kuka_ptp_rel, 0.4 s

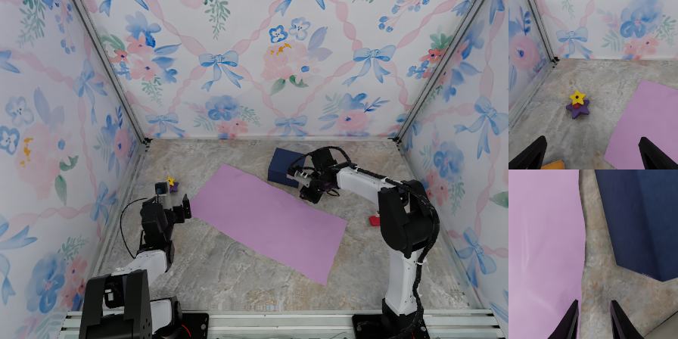R joints 21 118 83 -31 -10 -37, 434 -109 42, 30 30 -90, 84 -53 11, 31. L joints 9 71 16 37 3 3, 353 351 129, 95 9 -31, 9 -100 -3, 92. Camera -123 75 874, 63 0 -78, 1 -100 0

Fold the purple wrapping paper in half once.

R: PTP_REL {A1 0.07, A2 0.06, A3 0.15, A4 -0.17, A5 0.00, A6 0.07}
R: GRIP(30.0)
L: PTP_REL {A1 0.11, A2 0.17, A3 -0.14, A4 0.60, A5 0.17, A6 0.47}
